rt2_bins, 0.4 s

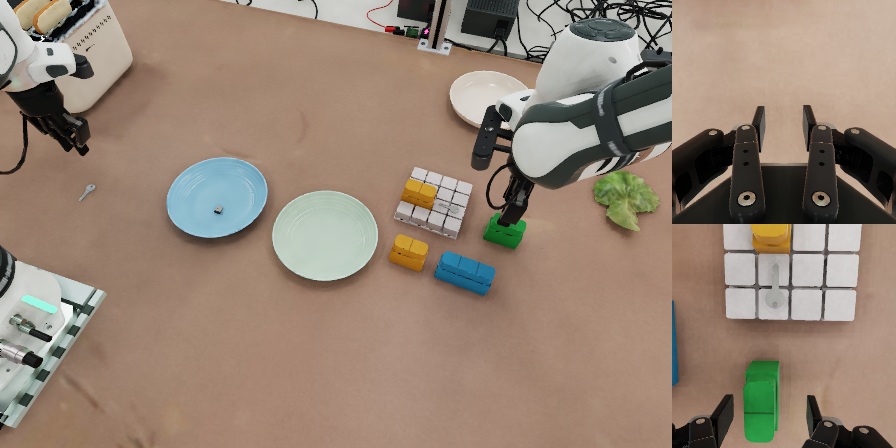R 431 -230 75, -2 -2 -100, 100 -8 -1, 62. L 326 633 58, 0 0 -100, -3 -100 0, 35. Camera -98 -70 719, 52 17 -84, 31 -95 0

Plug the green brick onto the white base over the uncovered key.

0 128 130 128 128 128 128 75 128 128 128 128 128 128 157
